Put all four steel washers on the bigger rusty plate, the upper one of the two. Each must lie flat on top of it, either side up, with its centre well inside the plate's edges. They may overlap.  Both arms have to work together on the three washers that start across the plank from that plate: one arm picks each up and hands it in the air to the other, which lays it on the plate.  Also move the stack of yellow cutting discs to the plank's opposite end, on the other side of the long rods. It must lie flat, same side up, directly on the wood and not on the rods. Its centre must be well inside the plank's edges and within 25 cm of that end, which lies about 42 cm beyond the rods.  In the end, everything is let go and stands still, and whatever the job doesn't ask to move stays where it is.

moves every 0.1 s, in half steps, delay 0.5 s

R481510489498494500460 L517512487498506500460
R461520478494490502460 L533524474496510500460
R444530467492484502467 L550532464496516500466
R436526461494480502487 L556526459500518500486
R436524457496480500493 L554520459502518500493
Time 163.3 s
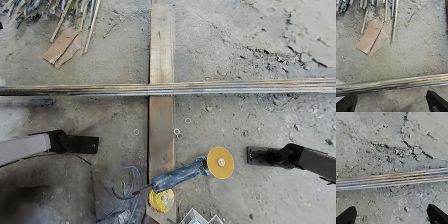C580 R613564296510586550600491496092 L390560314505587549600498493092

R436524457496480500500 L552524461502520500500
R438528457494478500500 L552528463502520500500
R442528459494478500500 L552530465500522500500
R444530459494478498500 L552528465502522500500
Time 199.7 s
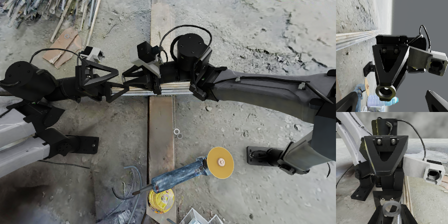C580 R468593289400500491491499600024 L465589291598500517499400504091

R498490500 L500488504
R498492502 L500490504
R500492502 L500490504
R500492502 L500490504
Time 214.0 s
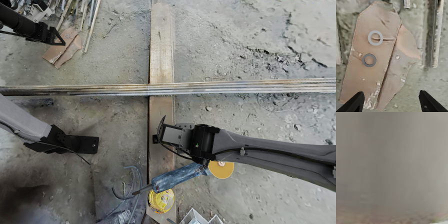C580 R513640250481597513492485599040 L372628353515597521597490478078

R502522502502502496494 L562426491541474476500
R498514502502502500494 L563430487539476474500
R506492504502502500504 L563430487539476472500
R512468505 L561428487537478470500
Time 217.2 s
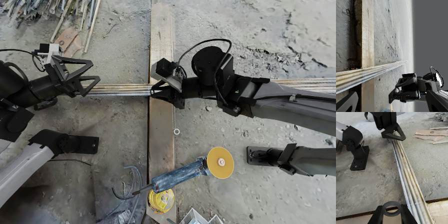C580 R487603284406533509513509599024 L441593299583522551526403500091

R469434485513480529500 L539456486511520473500
R469438485511482525500 L539458484513520473500
R475450487509484522500 L531460484513516475500
R481456485507486516500 L519458485513510479500
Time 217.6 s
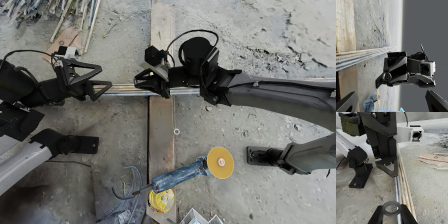C580 R473599290401512500501504600024 L453592294594512533511401505091

R485458483507488514500 L517452485519508483500
R487456483505488514500 L517458487517508485500
R489456484505488514500 L519468489516508489500
R489458486505490512500 L520470491514508489500
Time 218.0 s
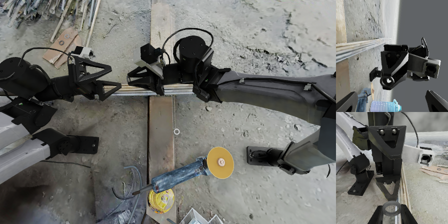C580 R470597291400505497497501600024 L458593294596508525506401509091

R489460486505490512500 L520464491515508487500
R489460486505490512500 L516460493517506487500
R489460486505490512500 L510456494517504487500
R489460486505490512500 L506450492519502487500
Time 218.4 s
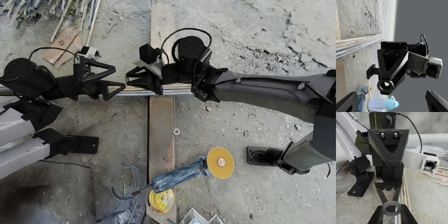C580 R469597291400504496496500600024 L461593294598505521503400509091

R489462486504490510500 L506452492517502487500
R489462486504490510500 L506454492517502489500
R491466486504492510500 L506454492517502489500
R495474488502492508500 L506454492517502489500
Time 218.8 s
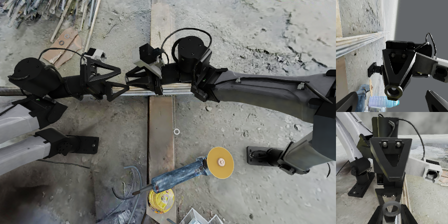C580 R469596291400503495495500600024 L463595294598505519503401510091

R496476490502494506500 L506456494517502489500
R496478490502494506500 L504454494517502489500
R496478490502494506500 L504454494517502489500
R496478490502494506500 L504456494517502489500
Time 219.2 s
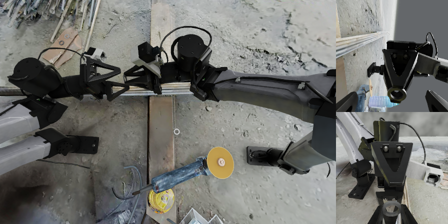C580 R469595291400501494494499600024 L463595294598505518503400509091

R496478490502494506500 L504454494517500489500
R496478490502494506500 L504456494517500489500
R496478490502494506500 L504456494517500489500
R496480492502494506500 L504456494517500489500
R498484494502496504500 L504456494517500489500
R498492498 L504454494517500489500
L504458496516500489500
L502464500512500491500
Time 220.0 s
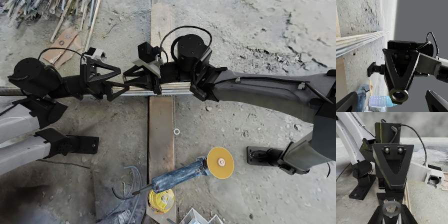C580 R468594290400500493493499600024 L463595294598505518503400509091

L500474502508498494500
L500476502508498494500
L500476502508498494500
L500476502508498494500
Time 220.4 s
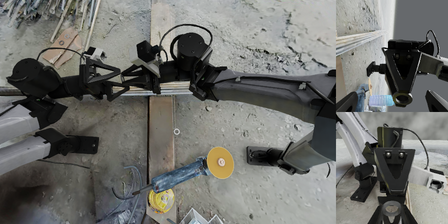C580 R468592289400499491491498600024 L464592293599502517501400506091

L500478502506498496500
L500480502506498496500
L500480502506498496500
L500480502506498496460
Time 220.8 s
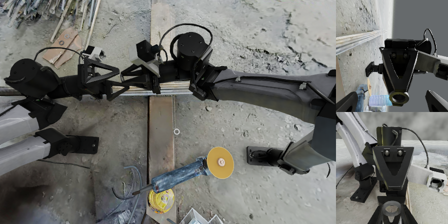C580 R468591290400498491491497600024 L464592293599501517500400505091

L500480502506498496460
L500480502506498496460
L502482500506498496464
L502484502504500496473
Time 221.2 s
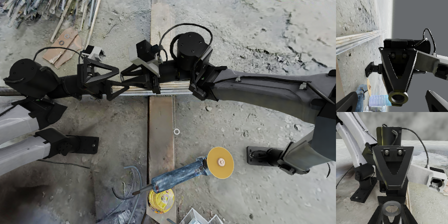C580 R468591289400498491491497600024 L464591293599501517500400505091

L500492502502500498490
L502494502502500498493
L502494502502500498493
L502494502502500498493
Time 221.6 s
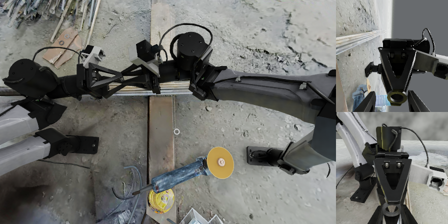C580 R468592289400498491491497600024 L464590293599499517499400503026

R502500500500500500517 L502494502
R504500500500500500517 L502494502
R528502503496508494511 L476496501502490502490
R550504504493514488500 L452504502502480506490
R574512496489522475500 L430514509507468514490
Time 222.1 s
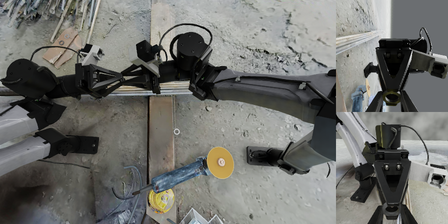C580 R468591289400498491491497600024 L464590293599499517499400503024

R586504492488526469500 L417540520505458524504
R586504488492530462500 L420576536498454536500
R579522482494528458500 L422596546494452542490
R575550474492526450500 L424604554490454547490
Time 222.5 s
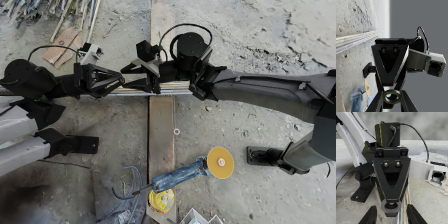C580 R468593289400500491491498600040 L463587292598497517497400500024

R572570466491522444500 L422596554492456548490
R572574454493518440500 L422582552496460548504
R574572448495514438500 L422568550500462548500
R580570448499512438500 L422562546500466550490
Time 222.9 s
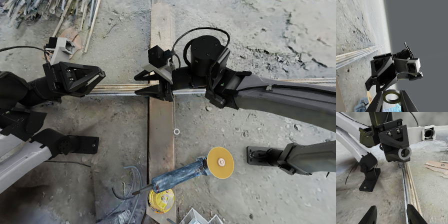C580 R479591284401512498498505600040 L452581294594496535501401486024

R582570448501510436500 L420562544499470552490
R584564450503506436500 L420562544495474552490
R584556452507502438500 L420564542493476552504
R582544456511500439500 L422568538489480553500
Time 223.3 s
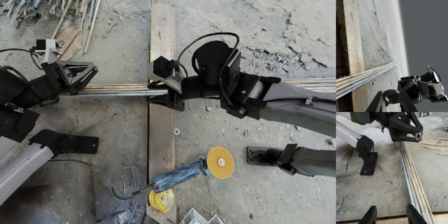C580 R488596277407537504508508599040 L439590303581514557525404488024

R580536456513496441500 L422566534487482555490
R578538458515492441500 L422560534487486555490
R578544462515490441500 L419560532485490555490
R573556470515490445500 L419558530483494553504
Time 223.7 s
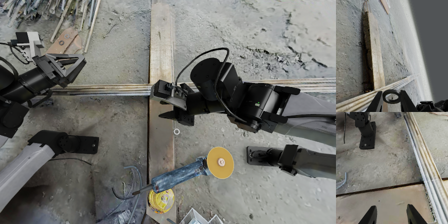C580 R497604268420560504511508599040 L429592310569525568544411488024

R567572477515490447500 L419558526481496553500
R556586489512492459500 L421558524478500551490
R546588496509496472500 L421558522476504551490
R538580502507498482500 L421558520472508549490
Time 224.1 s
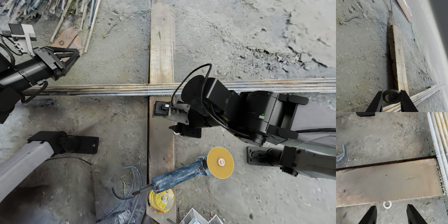C580 R505608260438578503508502600040 L419597318554541574564424496024

R530574505507500488500 L423558516470510549504
R516550507508500494500 L423558514468514548500
R512530507508500498500 L422560510466516546490
R510518508506498498500 L422560508462518544490
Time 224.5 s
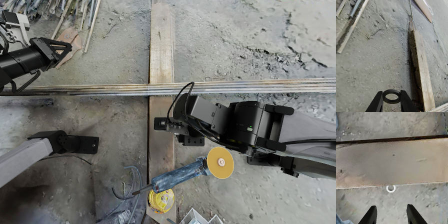C580 R510615256454589504501496600040 L408600327540555573580441501024

R514516505506498496500 L424560504460520542490
R518518503506498494500 L426560502458524538504
R520518503504500494500 L426560498456526536500
R520518503504500494500 L426562494452528534490
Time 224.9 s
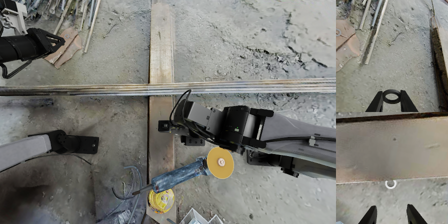C580 R513624255458591504501496600040 L397603335528568568592461502024

R520518503504500494500 L427564489450530532490
R520520503504500494500 L429564487447532529490
R520520503504500494500 L429564483445534527504
R518514503504500494500 L431564479443536525500
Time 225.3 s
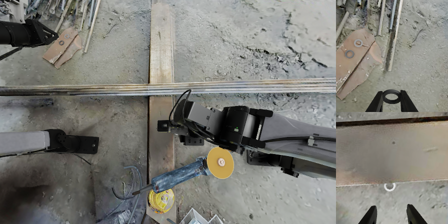C580 R512623256457590505501495600040 L386607344518579559598480497024

R512510505504500496500 L435566473441538521490
R512510505504500496500 L440576465439540519490
R512508505504500496500 L446586459435542515490
R512508505504500496500 L459600448440536507504
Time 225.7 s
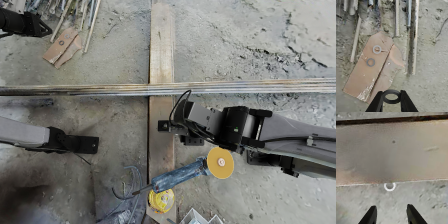C580 R513624255457590505501495600040 L376611354509588546599497486024

R512510505504500496500 L471602441448528499500
R512510505504500496500 L485584429456518494490
R512508505504500496500 L489570436465510490490
R512510505504500496500 L495560442473506487490
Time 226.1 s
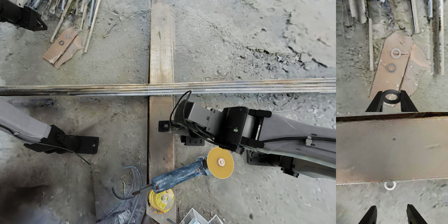C580 R513625255458591505501495600040 L365617363501595531594509467024

R512508505504500496500 L497562446477502485504
R512508505504500496500 L501568448477500483500
R512510505504500496500 L505566448477500483490
R512510505504500496500 L508564452479500485490
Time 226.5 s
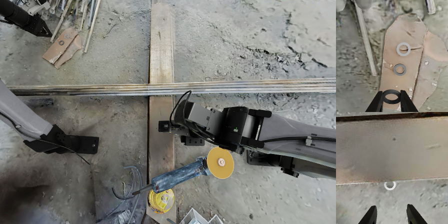C580 R513625255458591505501495600040 L361627363501598519590507456024

R512510505504500496500 L510562453479502485490
R512508505504500496500 L510564453479502485504
R512508505504500496500 L508562454481500485500
R512508503 L508566452479500485490
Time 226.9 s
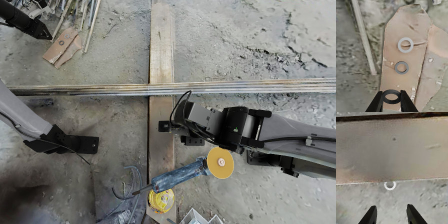C580 R513625255458591505501495600040 L360629362502598518590506456024

R512508503 L508560450479500487490
R512508503 L508552454479500487490
R512508503 L508548452479500487504
R510508504 L508544452479500487500
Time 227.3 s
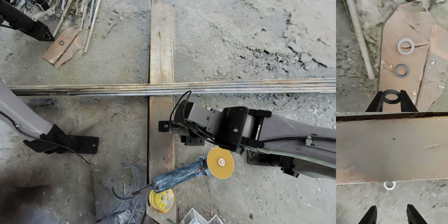C580 R513625256458591505500495600040 L360632362503598518590505456024

R510508504 L508544452479500487490
R508506502 L508546452479500487490
R508504502 L508546450477500487490
R508504502 L510546449477500487504
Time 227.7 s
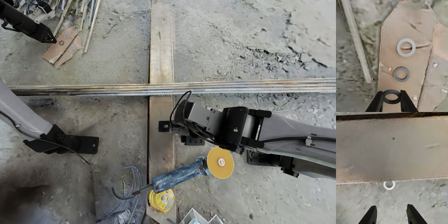C580 R514625256458591505500494600040 L360634362503598518590505456024

R506504502 L510546449477500487500
R506502504 L510544449477500487490
R506502502 L510544449477500487490
R506502502 L510546449477500487490
